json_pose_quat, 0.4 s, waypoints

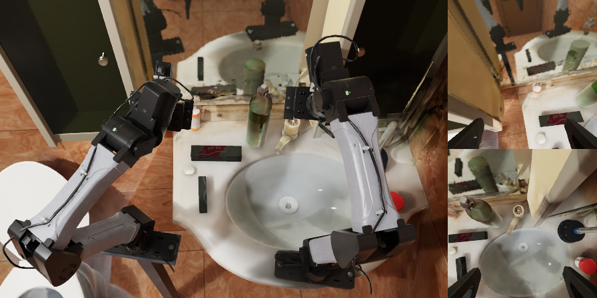R 275 -157 331, 53 2 -85, 5 -100 1, 92. L 263 180 301, 83 7 -55, 3 -100 -9, 90. Camera -271 -38 1051, 49 8 -87, 15 -99 0
{"right": {"position": [0.275, -0.157, 0.331], "rotation": [0.002, -0.960, -0.025, -0.278], "gripper": 0.092}, "left": {"position": [0.263, 0.180, 0.301], "rotation": [0.046, -0.882, 0.007, -0.470], "gripper": 0.090}}

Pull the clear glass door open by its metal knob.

{"right": {"position": [0.283, -0.081, 0.360], "rotation": [-0.082, -0.892, -0.190, -0.403]}, "left": {"position": [0.219, 0.212, 0.229], "rotation": [0.242, -0.846, 0.045, -0.472], "gripper": 0.028}}
